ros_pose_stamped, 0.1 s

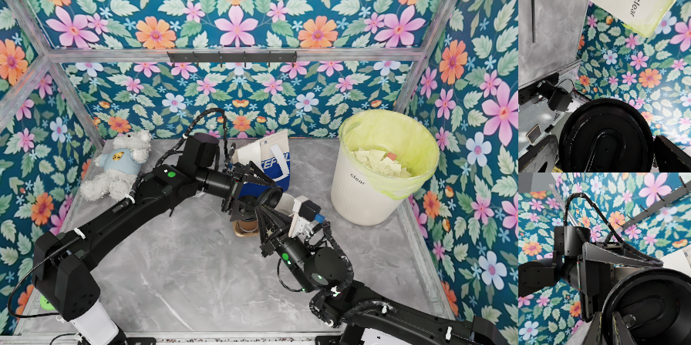R 231 -69 325, 79 58 23, 60 -62 -51, 11. L 275 -75 305, -17 -94 -30, 36 -34 87, 88. Camera -113 -57 895, 62 -1 -78, -1 -100 0
right_pose: {position: {x: 0.2310, y: -0.0695, z: 0.3255}, orientation: {x: -0.621, y: -0.026, z: -0.651, w: 0.436}}
right_gripper: {position: 0.0106}
left_pose: {position: {x: 0.2753, y: -0.0752, z: 0.3047}, orientation: {x: 0.799, y: 0.103, z: -0.177, w: 0.565}}
left_gripper: {position: 0.0884}

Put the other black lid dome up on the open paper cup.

right_pose: {position: {x: 0.2310, y: -0.0689, z: 0.3240}, orientation: {x: -0.623, y: -0.025, z: -0.652, w: 0.430}}
right_gripper: {position: 0.0000}
left_pose: {position: {x: 0.2790, y: -0.0722, z: 0.3059}, orientation: {x: 0.799, y: 0.101, z: -0.174, w: 0.567}}
left_gripper: {position: 0.0870}
